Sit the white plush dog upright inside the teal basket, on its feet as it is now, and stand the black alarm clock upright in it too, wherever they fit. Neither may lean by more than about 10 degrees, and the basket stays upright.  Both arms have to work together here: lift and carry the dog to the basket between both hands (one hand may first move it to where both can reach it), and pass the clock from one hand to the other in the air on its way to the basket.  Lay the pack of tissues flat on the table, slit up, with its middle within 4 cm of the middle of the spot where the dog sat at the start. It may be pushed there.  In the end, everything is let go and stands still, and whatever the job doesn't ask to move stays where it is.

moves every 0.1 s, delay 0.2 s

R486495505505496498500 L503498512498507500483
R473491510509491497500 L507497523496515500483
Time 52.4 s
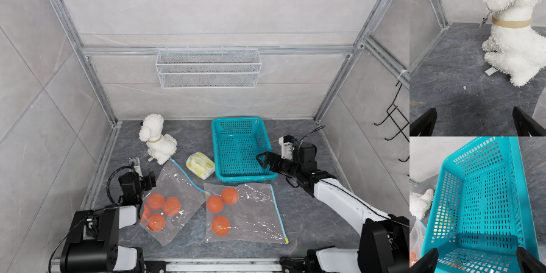C550 R564684373455558568584554510093 L430704371481544588598504519093

R473490511509491497500 L508496524497515500491
R470485515513490496500 L510495527497519500483
R467477520517489495500 L513497526495523500483
R470476519516490496500 L511498523496520500491
R467477521517490496500 L512496522497522500500
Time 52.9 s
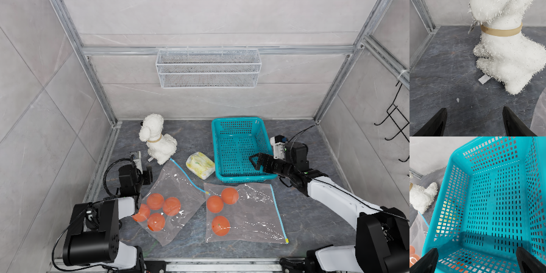C550 R554685375449555566584550522093 L432703380495548588600503504061

R465479521518489495500 L513499521497524499500
R467481519516490496500 L510499519497521499500
R465483520516490496489 L509497518499522498500
R463483521517489496489 L510496516500523498500
R464484520517490496494 L509497515500522498500
